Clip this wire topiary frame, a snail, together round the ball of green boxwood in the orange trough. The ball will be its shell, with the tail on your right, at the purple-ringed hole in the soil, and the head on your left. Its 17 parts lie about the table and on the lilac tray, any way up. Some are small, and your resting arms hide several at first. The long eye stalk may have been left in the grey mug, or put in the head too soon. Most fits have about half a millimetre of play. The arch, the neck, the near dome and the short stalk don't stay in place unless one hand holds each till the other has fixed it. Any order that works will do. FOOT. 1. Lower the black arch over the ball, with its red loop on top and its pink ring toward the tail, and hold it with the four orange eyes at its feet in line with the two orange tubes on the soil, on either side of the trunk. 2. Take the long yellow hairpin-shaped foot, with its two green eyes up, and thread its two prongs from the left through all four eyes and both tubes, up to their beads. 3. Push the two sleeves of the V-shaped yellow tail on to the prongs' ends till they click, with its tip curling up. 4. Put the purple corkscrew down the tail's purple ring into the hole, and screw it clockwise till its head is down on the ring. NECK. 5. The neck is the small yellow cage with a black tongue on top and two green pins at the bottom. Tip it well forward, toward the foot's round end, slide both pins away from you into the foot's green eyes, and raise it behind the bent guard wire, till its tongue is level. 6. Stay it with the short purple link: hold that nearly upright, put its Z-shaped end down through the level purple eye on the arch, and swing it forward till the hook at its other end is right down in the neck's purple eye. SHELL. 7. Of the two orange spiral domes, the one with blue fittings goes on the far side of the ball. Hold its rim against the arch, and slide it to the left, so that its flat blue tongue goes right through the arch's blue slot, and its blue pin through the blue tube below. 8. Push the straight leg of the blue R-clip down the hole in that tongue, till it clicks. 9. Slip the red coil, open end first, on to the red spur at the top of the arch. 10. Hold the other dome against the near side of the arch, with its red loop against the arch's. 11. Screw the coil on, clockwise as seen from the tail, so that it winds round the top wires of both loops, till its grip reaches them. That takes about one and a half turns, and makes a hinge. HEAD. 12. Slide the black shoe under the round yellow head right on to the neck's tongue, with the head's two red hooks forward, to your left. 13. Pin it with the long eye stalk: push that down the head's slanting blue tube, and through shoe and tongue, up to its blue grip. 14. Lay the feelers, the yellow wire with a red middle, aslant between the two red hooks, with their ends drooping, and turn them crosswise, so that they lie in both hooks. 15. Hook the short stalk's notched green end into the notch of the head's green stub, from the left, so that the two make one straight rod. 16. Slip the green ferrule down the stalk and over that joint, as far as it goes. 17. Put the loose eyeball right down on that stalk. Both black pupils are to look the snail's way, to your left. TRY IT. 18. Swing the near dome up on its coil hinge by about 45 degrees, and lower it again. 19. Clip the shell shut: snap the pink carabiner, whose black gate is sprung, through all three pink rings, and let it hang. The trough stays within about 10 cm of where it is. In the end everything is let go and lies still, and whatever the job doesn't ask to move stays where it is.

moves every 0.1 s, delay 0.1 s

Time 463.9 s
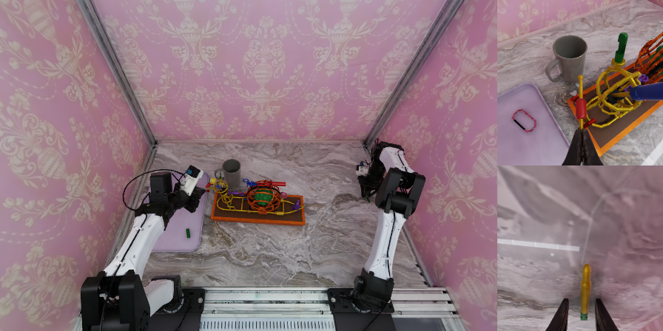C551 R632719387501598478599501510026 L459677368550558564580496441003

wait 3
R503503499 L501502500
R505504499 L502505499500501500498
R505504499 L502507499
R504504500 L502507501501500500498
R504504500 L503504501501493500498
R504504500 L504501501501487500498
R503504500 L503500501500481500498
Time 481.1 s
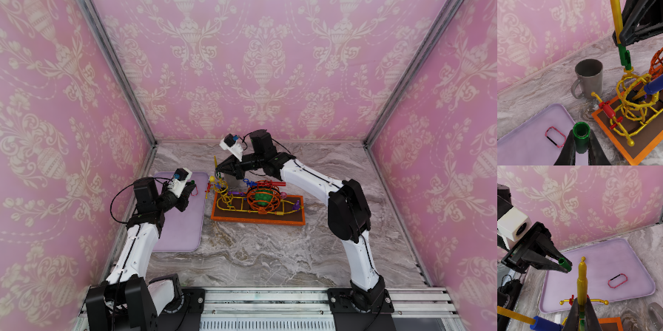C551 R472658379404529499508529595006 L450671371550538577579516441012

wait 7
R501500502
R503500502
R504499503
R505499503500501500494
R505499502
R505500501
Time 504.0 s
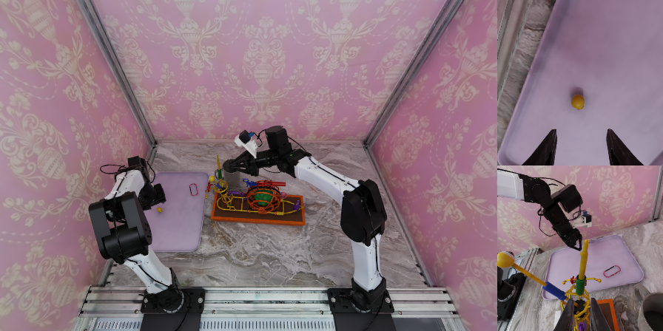C551 R484655380404529500508528596017 L407703368495599514589498545049

hold
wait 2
L499510502501501500500
L497520504502501500500
L497518504
L496518508503501501493
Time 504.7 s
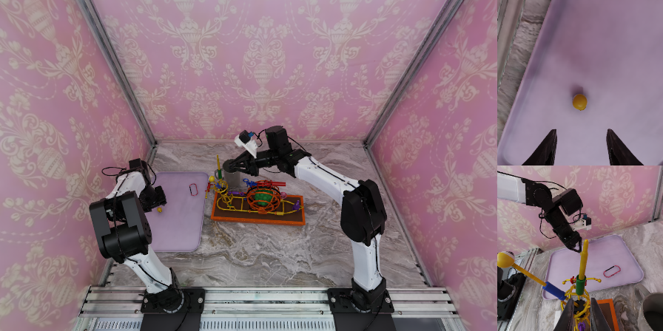C551 R484655380404529500508528596017 L407706367495599513589499546049

L495515511505502502493
L495515510505502502500
L496515509504502501500
L496510509504502501500
L496507509504502501500
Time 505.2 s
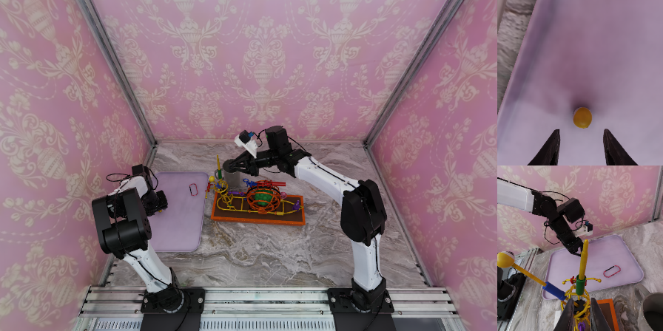C551 R484655380404529500508528596017 L407714367495599513589499546042

L497507508504502501500
L497508508503502501500
L498509507503503501500
L498509507503503501500
L498505506503503500500
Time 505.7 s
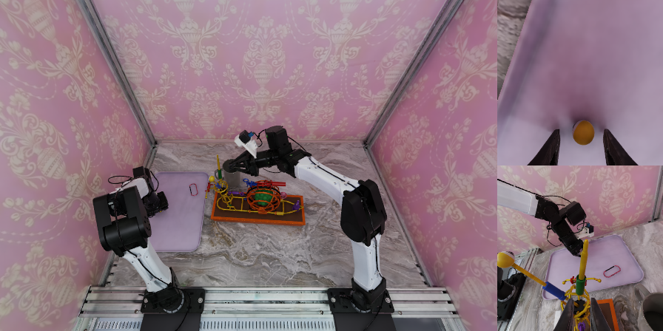C551 R484655380404529500508528596017 L406717368494599515589499546042

L498502506502502500500
L498500506502502500500
L499500506502502500500
L499499507502502500500
L499499507502502500500
L499499506502502500500
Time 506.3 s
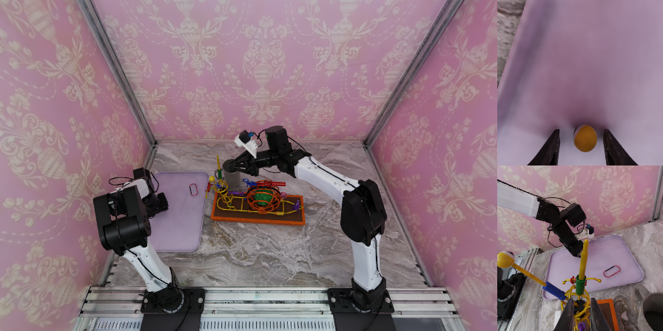C551 R484655380404529500508528596017 L406719368494599515589499546042

L499499506
L499499506
L499499505
L500499503
hold
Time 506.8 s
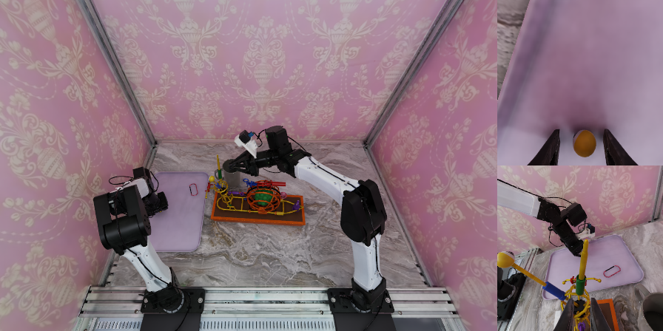C551 R484655380404529500508528596017 L405719369493598516589499545042

hold
hold
hold
hold
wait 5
L501500499500500500460
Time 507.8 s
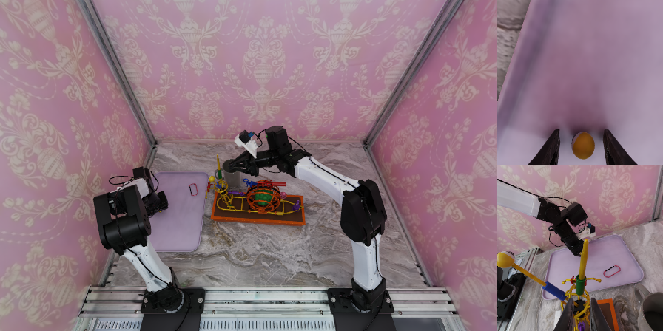C551 R484655380404529500508528596017 L405718370493598517590498544042

L500500499500500500460
L501500499500500500482
L500500499500500500482
L500500499500500500482
L500491498
L501482497
L500474498
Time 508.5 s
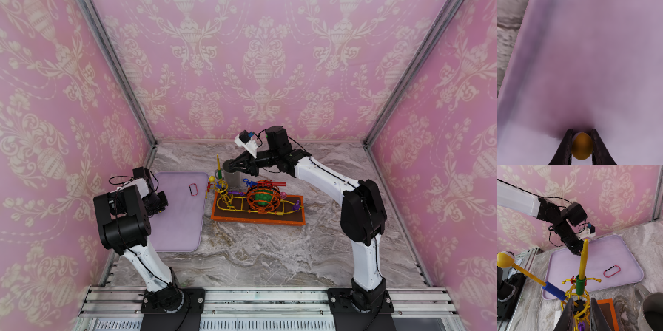C551 R484655380404529500508528596017 L406718369494598516590498544019

L498467501
L497472505
L497481504
L498490502
L498493502
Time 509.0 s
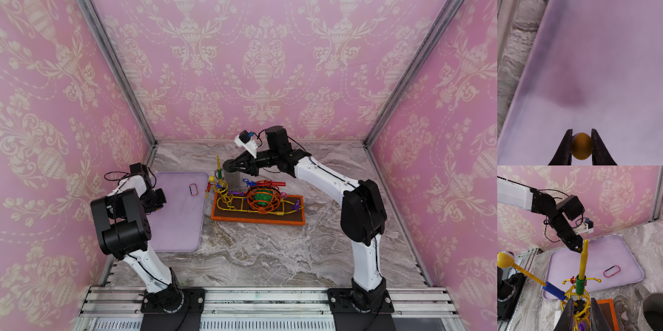C551 R484655380404529500508528596017 L406712369494599516590498545019

L498492504
L497492505
L497492505
L498493504
L499495503
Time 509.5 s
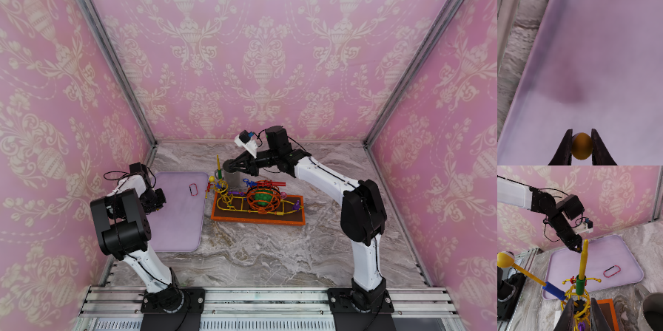C551 R484655380404529500508528596017 L406711369494599516589498545019

L499498501
hold
hold
hold
R499502502491501500500 L504492509501502503490
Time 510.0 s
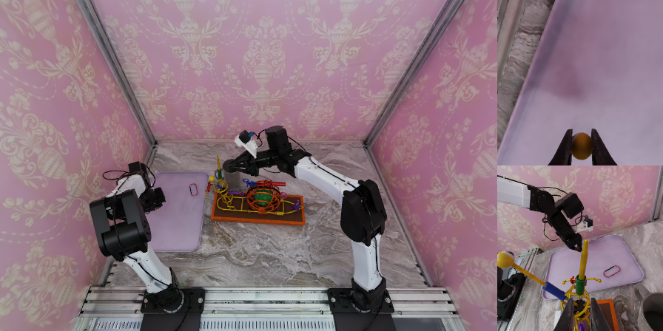C551 R484655380404529500508528596017 L405710369494598517590498544019

R499504504482501501500 L509482517503505506490
R498507506471501501500 L517466529506508511490
R499510506462500500500 L525455535508510514490
R499511504456499499500 L530446536511510516490
R499510501453498499500 L530443533512508516490
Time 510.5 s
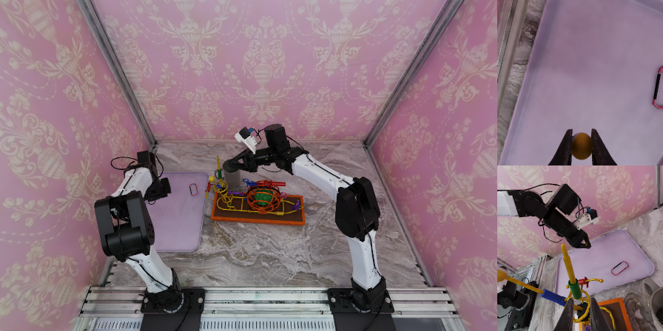C551 R484657384404527496511551585017 L412699379488596526594502534019

R501510498451497498500 L531442527512506515490
R502510497450496498500 L532442524513505515490
R503510497450496497500 L535441519514504514490
R504510498450496496500 L536440515514504513490
R505509498451495495500 L537437510516503511490
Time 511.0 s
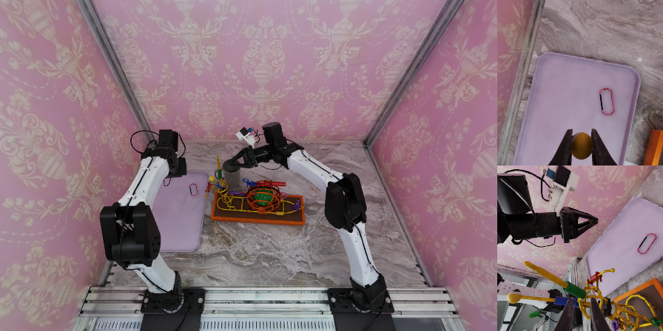C551 R483661387404522482512588546017 L429675391479586547597513520019

R506509498452495494500 L536436507517502510490
R506507496458495494500 L536436501517502508490
R506506494464495495500 L536435498517502507490
R504503493475496497500 L539439494517501506490
R503501493484496498500 L543443491516500506490
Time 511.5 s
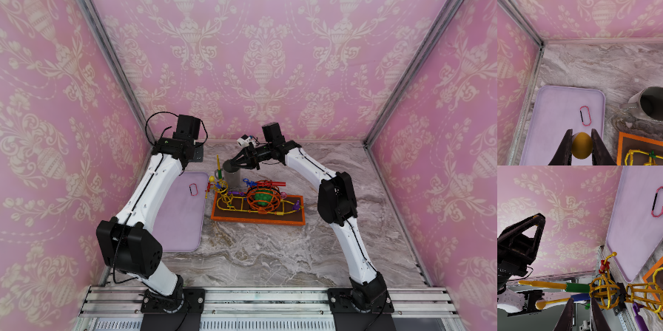C551 R485664389406516471517599500017 L448649393479571568598518512019

R502500494491497499500 L549466493510496508490
R502501495494497500500 L553486497505493510490
R502503495495498500500 L544506501501490511490
R502503496496498500500 L533520503498489511490
R502504497497498500500 L512518501498490509490
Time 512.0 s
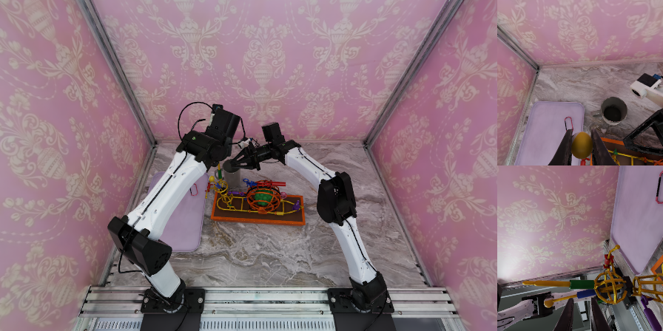C551 R485663388406514468518598492017 L472635390478560576597524509019

R501503498 L499507501501491506490
R501503499 L494501502503492503490
R500502500 L496500503503494502490
L498501504502495502490
L499502504502496502490
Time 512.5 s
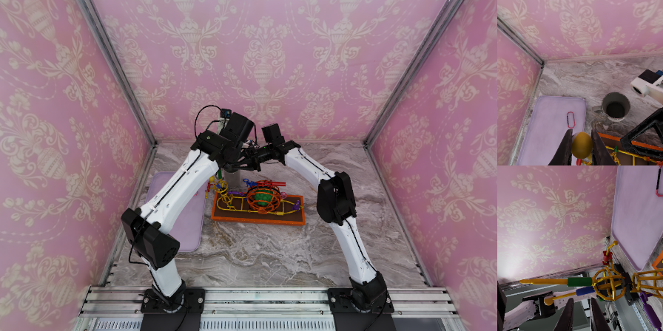C551 R485664387407514467518598488017 L474638390470560574595529514019

L499503504501497502490
L500506503
L501505503
L502504502
L502502501
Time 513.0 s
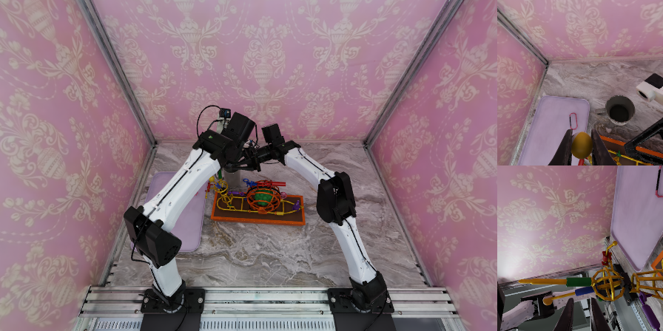C551 R485664387407514466518598489017 L473638391467559574593531517019

hold
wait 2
L500505498500495500490
L499508496499492501490
L498511495498489501490
L496507495498491501490
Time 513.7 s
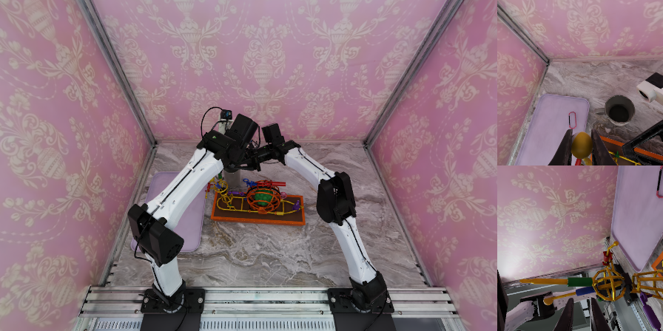C551 R485664387407514466518598490017 L474640391464559572593531521019

L494504493499492501490
L493502492499493502490
L494503492499493503490
L496506493499493503490
L495505494499495503490
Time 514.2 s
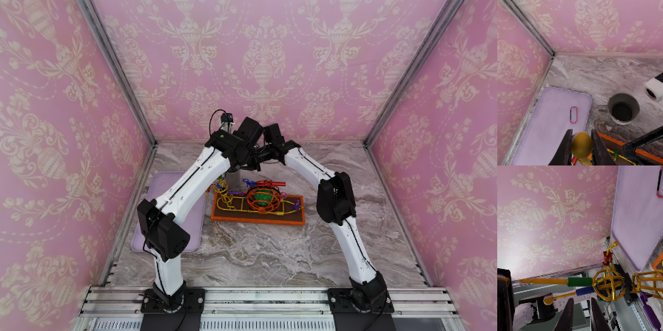C551 R485664387407514466518598490017 L474643390457559568590532529019

L495502495499497502490
L495499496
L495499496
L495499496
L495499497
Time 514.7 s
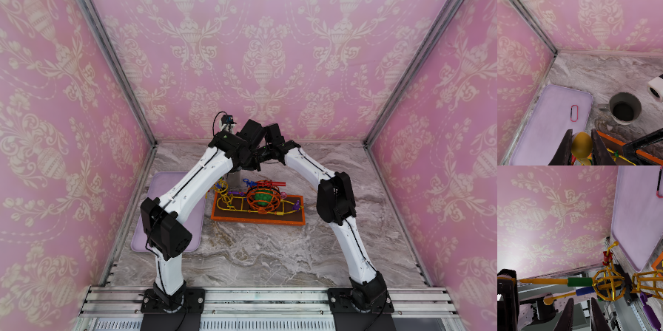C551 R485664387407514466518598490017 L474644389455559567589533531019

L496499497
L497498498
L498498499
L499498500
L499498500
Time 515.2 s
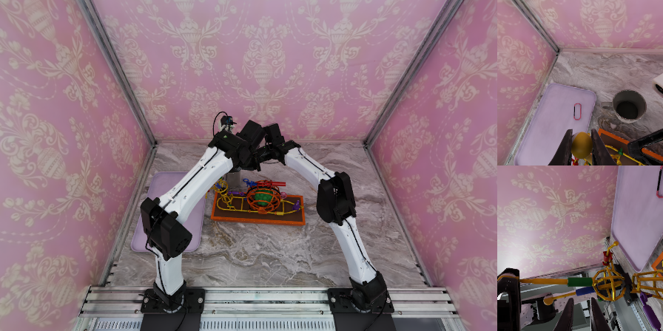C551 R485664387407514466518598490017 L473645388453559566588535531019

L500498501
L500498501
L500498500
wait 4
L499500498
L499500498
L499500498
L499500498
L499500498
L499499498
L499498499
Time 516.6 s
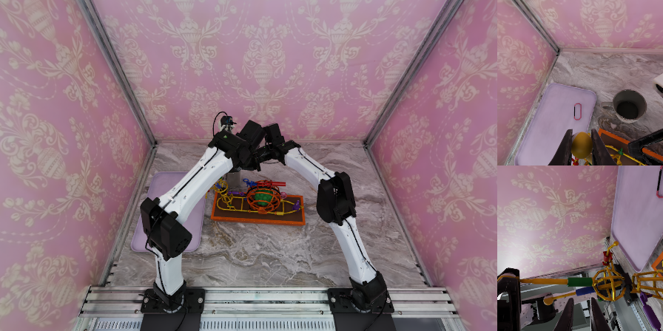C551 R485664387407514466518598490017 L473645388453559566588535531019

L499498499
hold
hold
hold
hold
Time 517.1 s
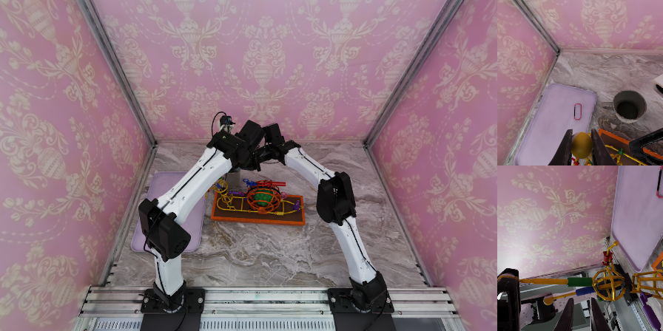C551 R485664387407514466518598490017 L473644388454559566589534531019

L500503499
L500505498
L500506497
L501505497
L502504497
L503504497
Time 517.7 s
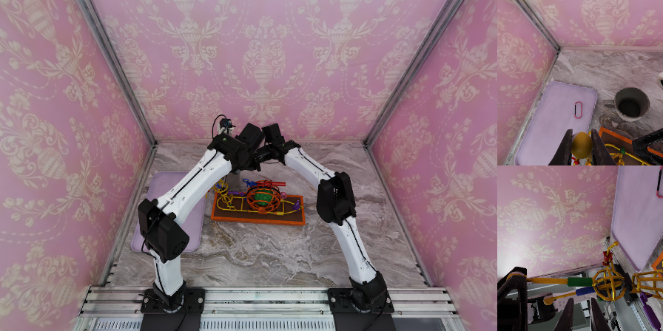C551 R485664387407514466518598490017 L472647387453559565588535531019

L503503498
L502501500
L502499500
L501498500
hold
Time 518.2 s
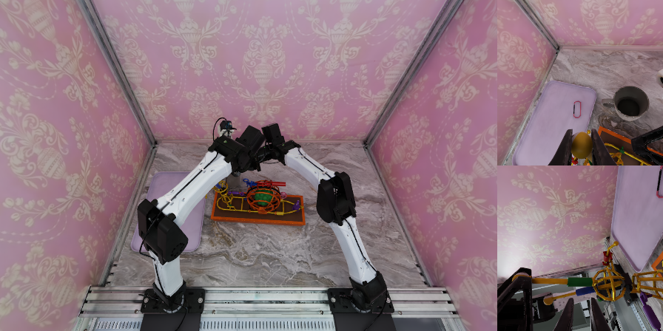C551 R485664387407514467518598490017 L472648386453559566588535531019

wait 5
L501501499
L502503498
L501503498500501500519
L501502499500500500519
L500502500500500500515
hold
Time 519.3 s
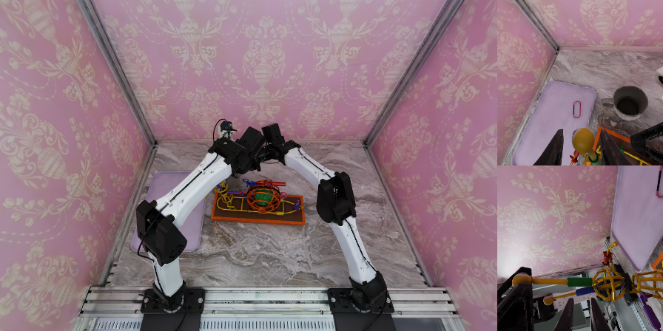C551 R485664387407514467518598490017 L473648386454559567589534531036

L501502501
L500502500
hold
hold
hold
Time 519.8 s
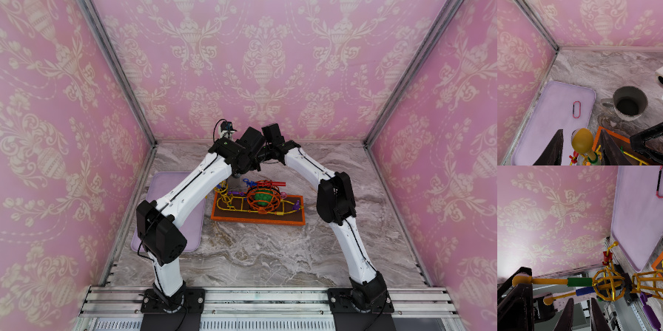C551 R485664387407514467518598490017 L473648386454559567589534531036

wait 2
R500497503509505500500 L502488501500502500500
R501493506518509500500 L504475502500505500500
R504486509529514500500 L498465504500504497500
R506468510539517501500 L492464506500503495500
R510452512548519501500 L468483509499493487500
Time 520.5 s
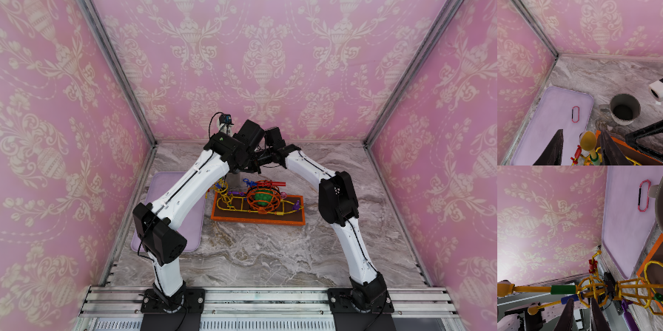C551 R486669389405521476522598498017 L473638387457556571590529532036

R512447514552520501500 L446503512499484479500
R517449516552521500504 L432512510501477472500
R521456517550523498500 L431509505506474466500
R526460516548524497500 L442510504510473463500
R530457514548525496500 L452517507512473461500
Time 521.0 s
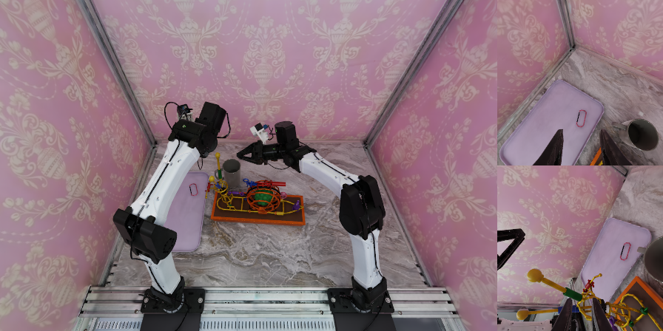C551 R492656394405527513530586542020 L447636390453565560581505558036

R536452511548527495500 L471533513507476463513
R541446508548528495500 L486546519503479464513
R547444504547529494500 L497559523499479463518
R551443501546530493500 L500574525495477462511
R555447497543531493500 L499584521491473461511
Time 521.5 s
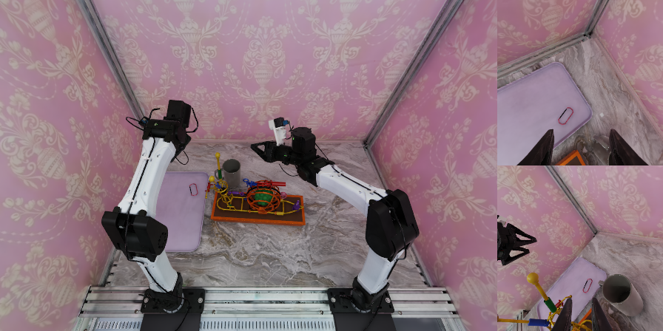C551 R505646396415520549551558564020 L432645392461576552555474579054

R557451493539531493500 L499585516490469461506
R548459492532527495500 L505582512489469464500
R540464492526522496500 L510580509488470467500
R525473495518515498500 L515572505487475473517
R515482495511509499500 L517565501487479477517
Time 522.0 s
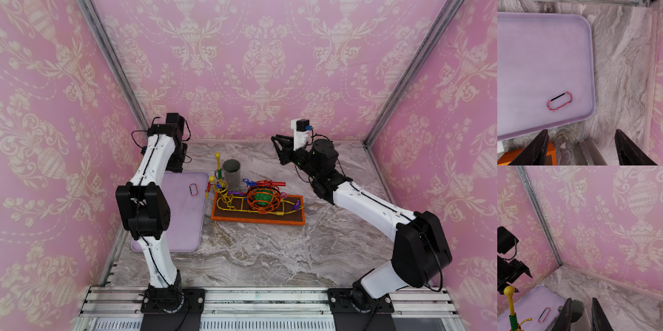C551 R524633394439500579577524560020 L430677398481594528506473596069

R508486495507505500500 L520565497485480480520
R505490494505503500500 L523570494483478481512
R504491493505502500500 L521568492482480483506
R503491492504501501500 L520561490483481485500
R502491493504500501500 L514538491488487489500
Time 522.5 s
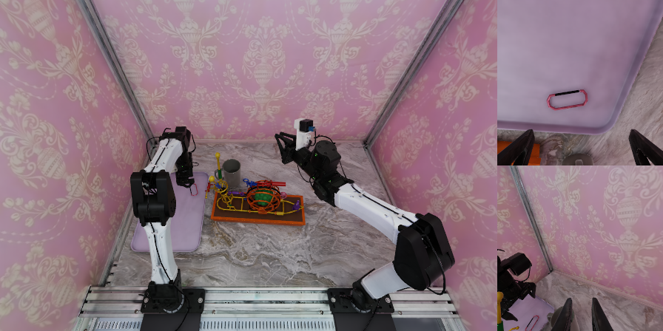C551 R526631394443497582580519556020 L435701399494599509477490597092

R501491495503500501500 L510520493493492492500
R501495498 L508510494495496494500
L506509494495498495500
R499503500 L506509494495499495500
R499504500 L506509494495499495500
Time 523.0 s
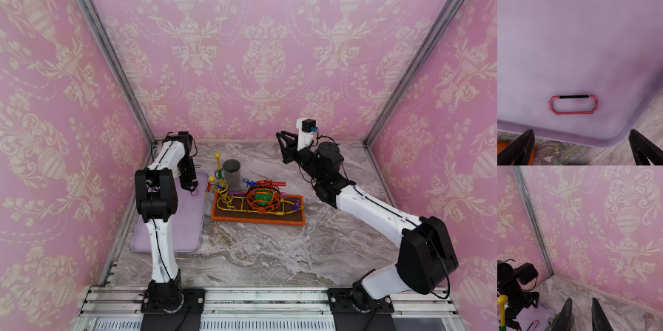C551 R527628393443493582580518557020 L437706398498600504469495595092

R499503500 L505509494495499496500
R500502500 L503507495496500497500
L502503497497500498500
hold
hold
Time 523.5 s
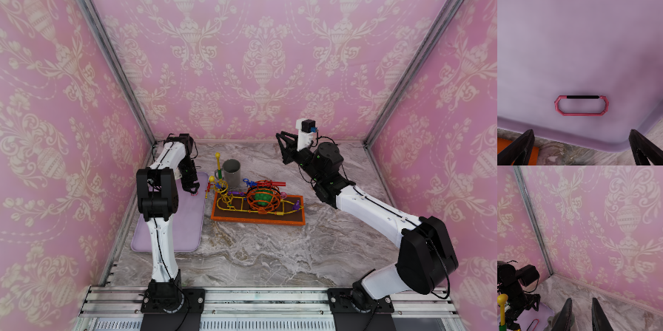C551 R527629393443494582580518557020 L438708396502600500468501595092

hold
hold
hold
hold
L499510501501500501493
L498517501501500501493
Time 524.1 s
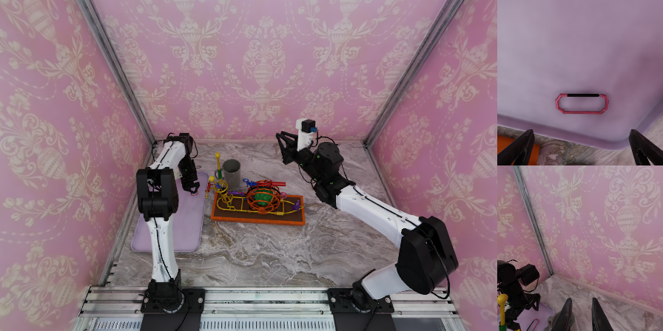C551 R527629393443494582580518557020 L439708396502600500468501595091

L498523501
L498522502501500502500
L498520503502500502500
L498516503502500502500
L497515503502499502500
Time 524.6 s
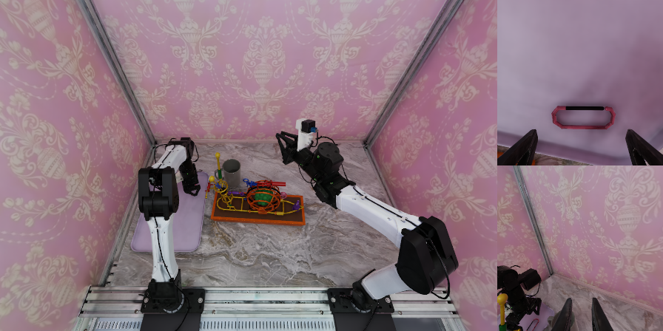C551 R527629393443494582580518557020 L439714396502600499468501595086

L497514503502499502500
L496514502
L497514501
L497512501
L497510500
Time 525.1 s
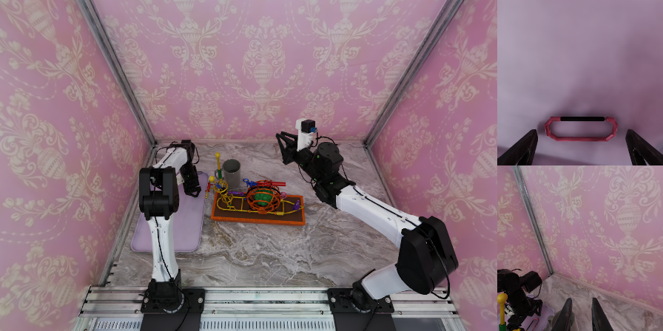C551 R527629393443494582580518557020 L438717397502600500468500595086

L497507500
L497506500
L497505500
L497505499
L497504499
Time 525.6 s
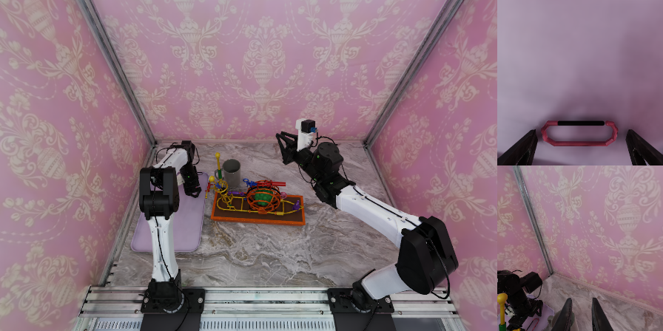C551 R527629393443494582580518557020 L438719397502600501468500595086

L498503499
L498503499
L498503499
L498503499
L498503499
L498503499
L498503499
L498503499
L498503499
L498503499
L498503499500500502460
L498503499500500502460
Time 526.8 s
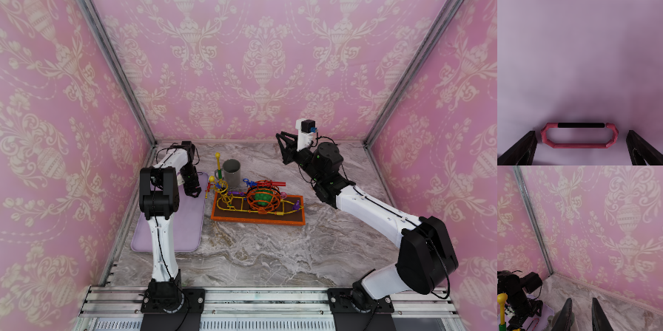C551 R527629393443494582580518557020 L438719397501600501467500594077

L498503500500501501460
L498503501500501501460
L498503501500501501460
L498493500
L498484499
L498476499
L498468499
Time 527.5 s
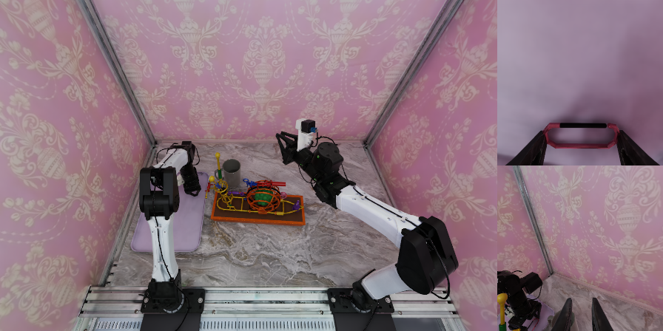C551 R527629393443494582580518557020 L438719396501600500467500594067

L500469500
L501473501
L502478499
L502478500
L502479502
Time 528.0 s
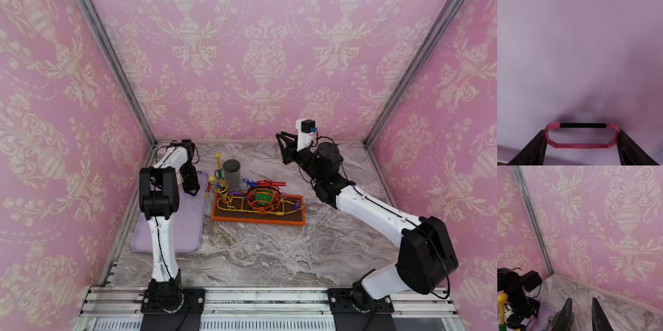C551 R527629393443494582580518557020 L437716396499600499467501594067

L502478502
L502480503
L502483502
L502489501
L502496501
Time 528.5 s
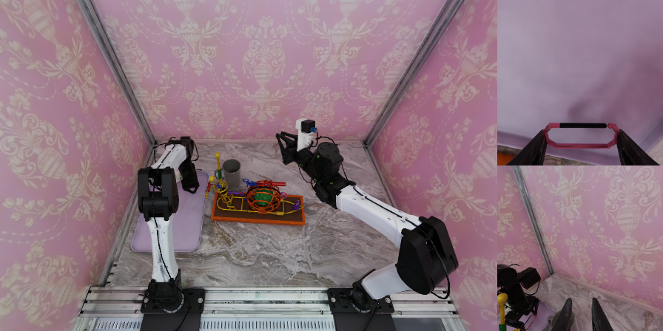C551 R527629393443494582580518557020 L437712396499600500467500595067

L502501500
L502502500
L501502501
L501502501
L500502501
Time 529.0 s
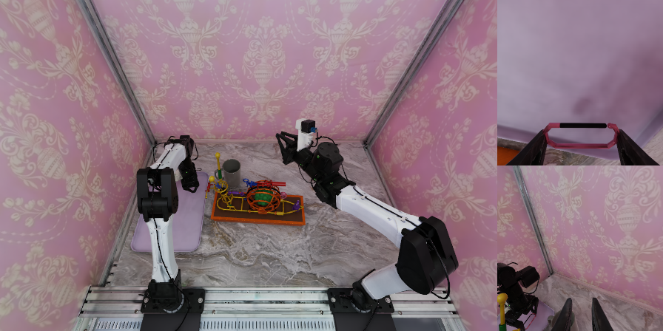C551 R527629393443494582580518557020 L438710396500600501468499595067

L500502501
L500503500
L500503500
L500503500
L500503500
L505493513506501498490
L510483525512502495490
L517465540521505492490
L521450550528507489490
L524437552532510488490
L527426552534511488490
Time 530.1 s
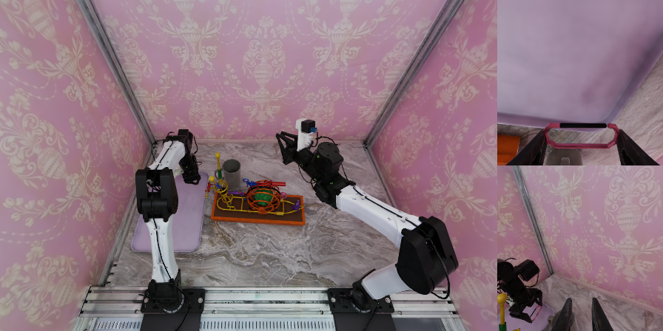C551 R527629393443494582580518557020 L440705404506599513470489595067

L530419546534513488490
L533417538534515489490
L539418531533518489490
L544418527533520488490
L552420524533522487490
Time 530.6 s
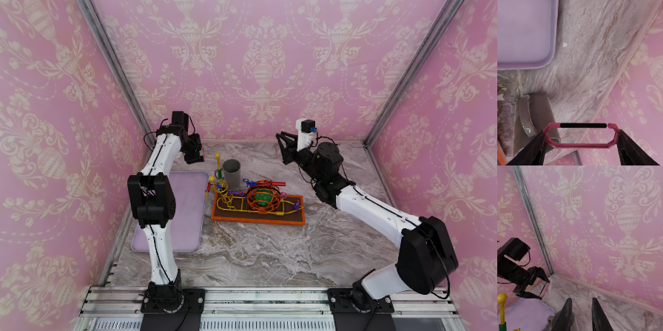C551 R527629393443494582580518557020 L450681418524586545479459589067

L558422521533524486490
L565426517532527486490
L569426514532528485490
L573429509531530485490
L576435505530531484490
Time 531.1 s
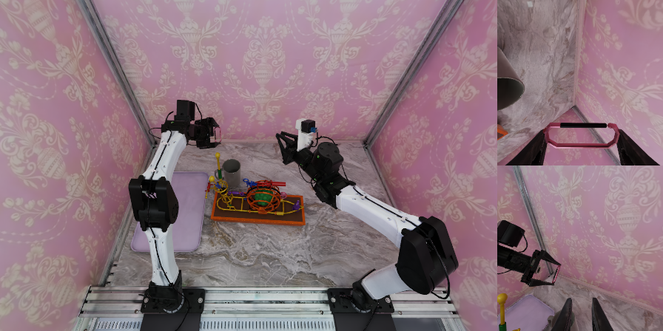C551 R527629393443494582580518557020 L470659424551563558493436576067

L577442495528533485490
L576452488526534485490
L573460479525536486490
L570461473525536486490
L566460466526537486490
